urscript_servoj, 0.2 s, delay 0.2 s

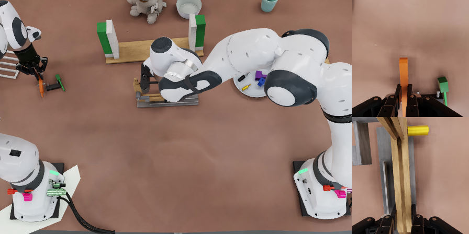R joints 54 40 4 -99 -5 138 -29, 345 35 20, -1 -1 -100, 100 1 -1, 24. L joints -16 19 22 -134 -13 135 4, 441 589 35, -25 -7 -97, 25 -97 1, 12. Camera -298 -1 1232, 41 1 -91, -1 -100 -1
servoj([0.9426, 0.6971, 0.0707, -1.7285, -0.0792, 2.4051, -0.5030]) # right
rq_move(188) # right
servoj([-0.2727, 0.3379, 0.3909, -2.3308, -0.2327, 2.3639, 0.0749]) # left
rq_move(221) # left

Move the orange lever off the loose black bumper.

rq_move(255) # right
servoj([-0.2697, 0.2378, 0.4504, -2.4152, -0.1369, 2.3566, 0.1410]) # left
rq_move(255) # left
